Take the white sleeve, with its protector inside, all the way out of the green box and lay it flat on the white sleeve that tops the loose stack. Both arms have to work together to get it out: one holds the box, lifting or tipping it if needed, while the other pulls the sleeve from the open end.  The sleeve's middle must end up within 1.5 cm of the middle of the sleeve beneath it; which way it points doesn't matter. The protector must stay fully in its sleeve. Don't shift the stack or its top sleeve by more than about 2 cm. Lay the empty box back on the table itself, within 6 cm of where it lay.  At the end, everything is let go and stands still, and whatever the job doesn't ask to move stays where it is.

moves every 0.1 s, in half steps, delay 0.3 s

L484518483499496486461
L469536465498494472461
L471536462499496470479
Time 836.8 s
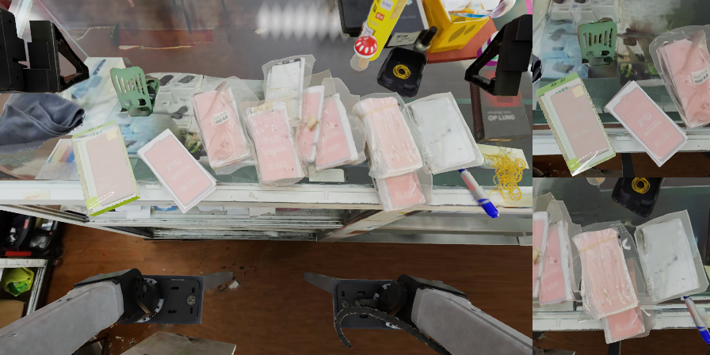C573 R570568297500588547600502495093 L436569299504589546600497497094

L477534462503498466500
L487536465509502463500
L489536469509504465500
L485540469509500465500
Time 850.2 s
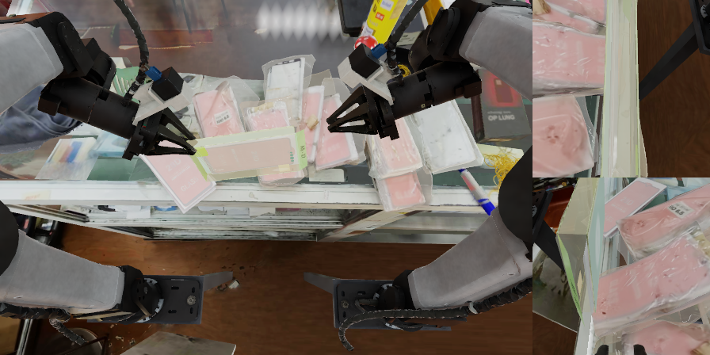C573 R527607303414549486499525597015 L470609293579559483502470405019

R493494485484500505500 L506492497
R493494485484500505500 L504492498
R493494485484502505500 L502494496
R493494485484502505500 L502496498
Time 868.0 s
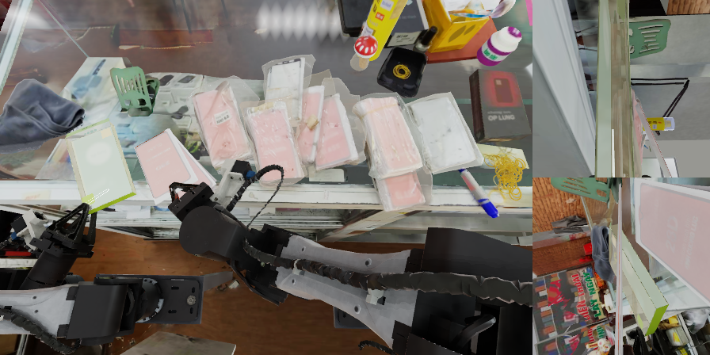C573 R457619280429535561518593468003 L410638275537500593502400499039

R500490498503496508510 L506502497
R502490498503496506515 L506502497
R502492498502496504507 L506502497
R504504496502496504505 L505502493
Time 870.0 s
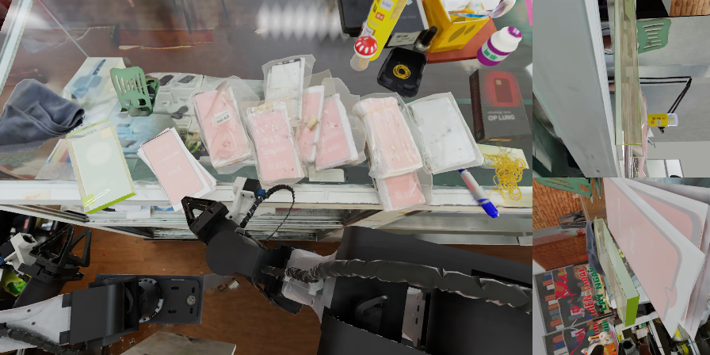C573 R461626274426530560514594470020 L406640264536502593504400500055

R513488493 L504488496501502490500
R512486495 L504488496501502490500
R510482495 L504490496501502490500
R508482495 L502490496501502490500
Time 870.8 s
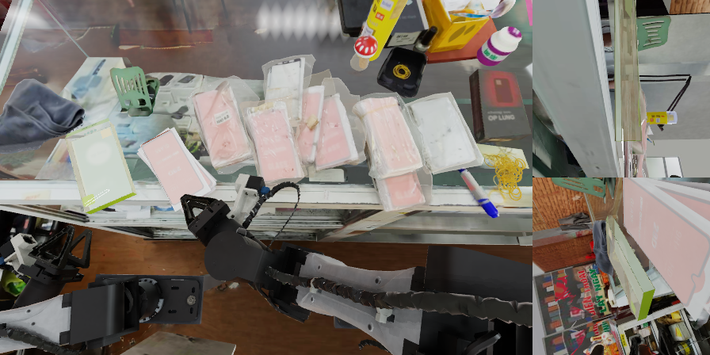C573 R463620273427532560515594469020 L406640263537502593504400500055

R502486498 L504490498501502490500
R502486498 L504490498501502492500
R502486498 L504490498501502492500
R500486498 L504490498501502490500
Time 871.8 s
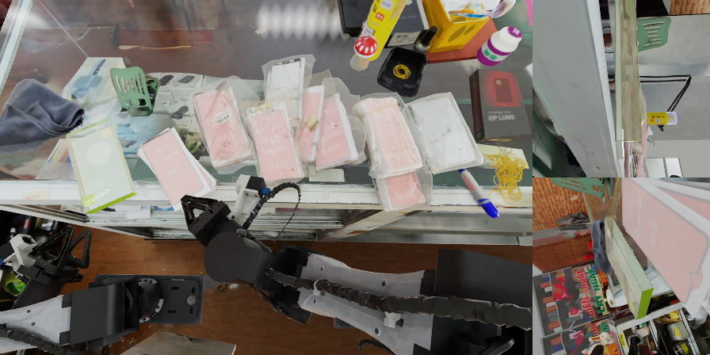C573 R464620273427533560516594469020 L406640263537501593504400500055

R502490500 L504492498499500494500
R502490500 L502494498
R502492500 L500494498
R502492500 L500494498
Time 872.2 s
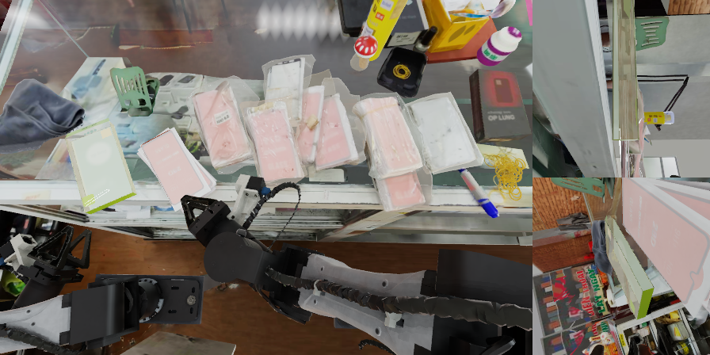C573 R464620273427532560516594469020 L406640263537501593502400500055

R502494500 L500494498
R502492500 L500494498
R502492500 L500494498
R502494500 L500494498
R502492500 L500494498
R502492500 L500496498
R502492500 L500496500
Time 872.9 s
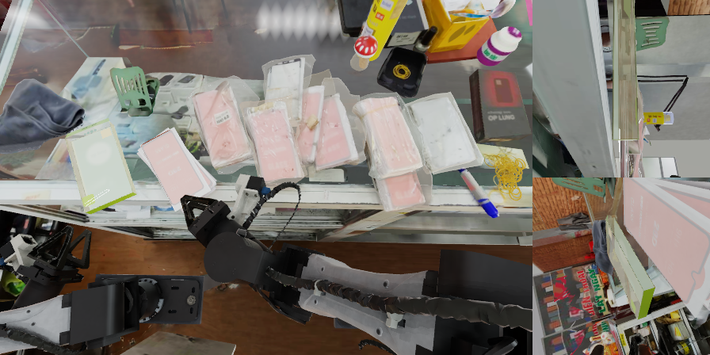C573 R464620273427532560516594469020 L406639263537501593502400500055

R502492500
R502492500
R500494500
hold
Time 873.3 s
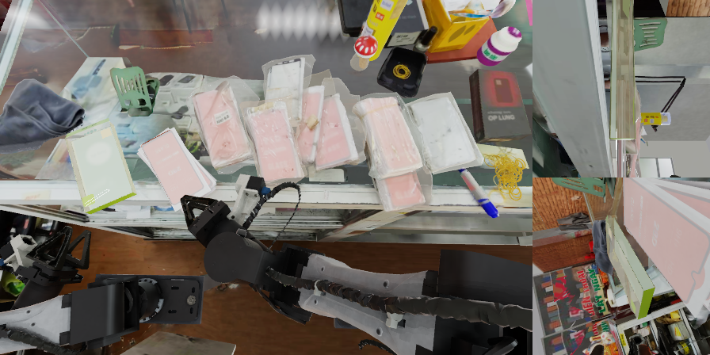C573 R464620273427532560516594469020 L406639263537500593500400500055

hold
hold
hold
hold
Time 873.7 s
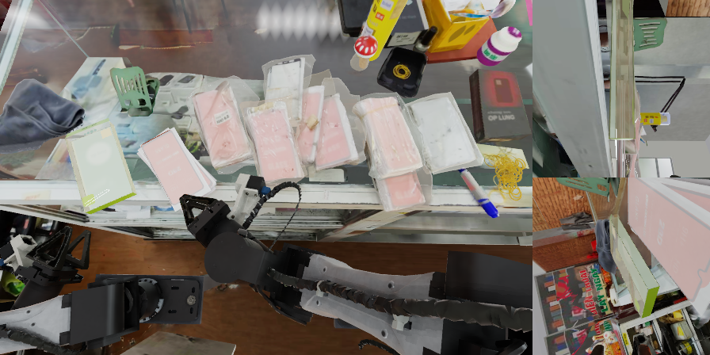C573 R464618273427531560515594469020 L406639263537500593500400500055

hold
hold
hold
hold
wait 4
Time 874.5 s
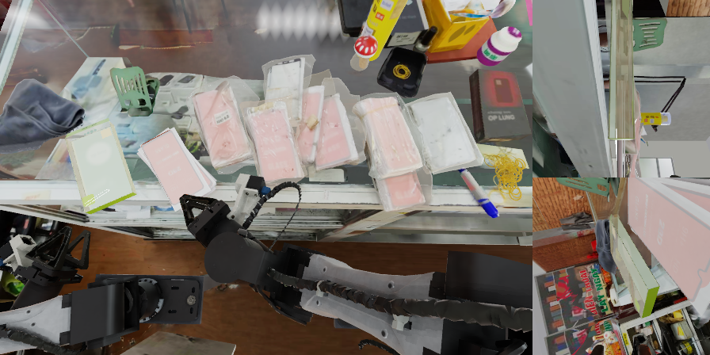C573 R464618273427531560514594469020 L406639263537500593500400500055

done
